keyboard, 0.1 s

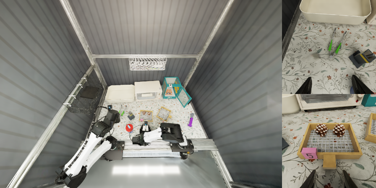R 38 834 284, 8 41 91, 100 -1 -9, 43. L -240 674 307, -13 71 69, 98 0 19, 60. Camera 882, -1 77 63, 100 1 0

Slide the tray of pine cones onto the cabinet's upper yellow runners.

R> f5 w6 x1 L> a1 q1 x1
